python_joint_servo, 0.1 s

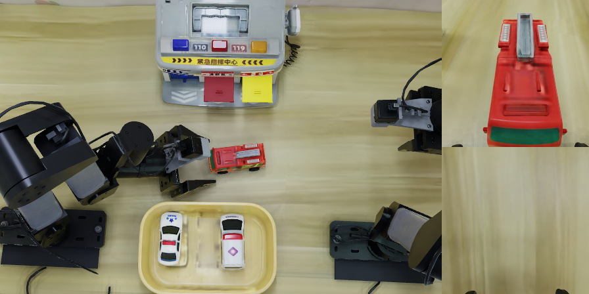R joints -21 74 60 -84 -19 -113, 178 -314 137, -1 37 -93, 100 1 0, 55. L joints -52 101 7 65 25 12, 138 28 14, 15 -88 -46, -98 -18 2, 78. Camera -87 -10 1053, 24 1 -97, 4 -100 0
right.servo_j([-0.371, 1.291, 1.047, -1.463, -0.336, -1.967])
right.gripper.move(0.055)
left.servo_j([-0.902, 1.760, 0.121, 1.126, 0.438, 0.207])
left.gripper.move(0.078)

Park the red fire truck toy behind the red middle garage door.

left.servo_j([-0.892, 1.805, 0.135, 1.229, 0.458, 0.206])
